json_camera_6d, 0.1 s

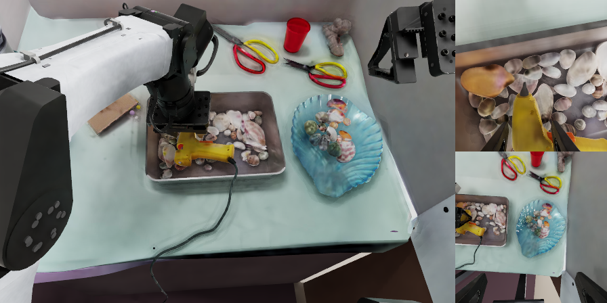R 214 -101 365, -14 3 99, 98 -10 14, 95. L -76 -37 609, 5 42 91, 100 2 -7, 47. Camera 558, 8 -48 -87
{"right": {"position": [0.214, -0.101, 0.365], "rotation": [-0.107, -0.994, 0.019, 0.984, -0.103, 0.144], "gripper": 0.095}, "left": {"position": [-0.076, -0.037, 0.609], "rotation": [0.051, -0.907, 0.419, 0.997, 0.024, -0.070], "gripper": 0.047}}

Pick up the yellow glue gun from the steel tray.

{"right": {"position": [0.214, -0.101, 0.365], "rotation": [-0.107, -0.994, 0.019, 0.984, -0.103, 0.144], "gripper": 0.095}, "left": {"position": [-0.079, -0.032, 0.618], "rotation": [0.036, -0.910, 0.412, 0.999, 0.019, -0.046], "gripper": 0.046}}
